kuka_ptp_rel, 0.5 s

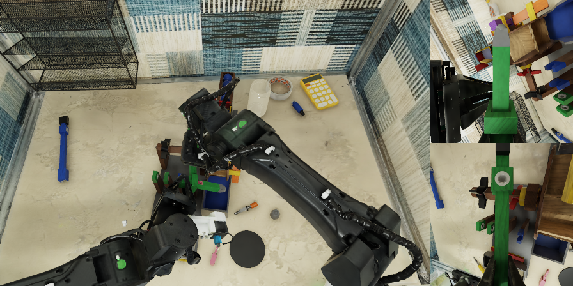R joints 40 103 102 -60 -6 50, 330 -6 211, 28 38 -88, -9 -91 -42, 14. L joints -69 77 52 -6 -52 86, 259 18 231, 92 -20 -34, -23 43 -87, 20. Camera 19 -46 827, 49 -2 -87, -5 -100 -1

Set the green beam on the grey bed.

R: PTP_REL {A1 0.05, A2 0.04, A3 0.01, A4 0.02, A5 0.03, A6 0.05}
R: GRIP(0.0)
L: PTP_REL {A1 -0.23, A2 0.42, A3 0.48, A4 -0.79, A5 -0.20, A6 -0.56}
L: GRIP(43.0)
